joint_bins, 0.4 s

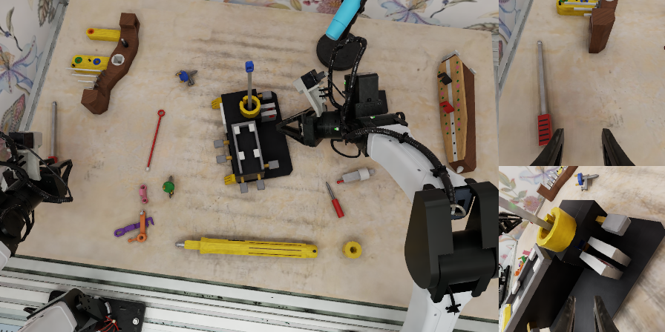R joints 15 132 88 -15 -58 -4, 444 -33 49, 4 89 -45, 63 -38 -68, 18. L joints 38 75 28 -3 27 24, 291 430 65, 74 -1 -68, 3 -100 5, 36. Camera 159 1 764, 25 4 -97, 13 -99 -1

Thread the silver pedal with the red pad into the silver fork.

128 128 128 128 128 128 50 137 128 127 129 119 126 102
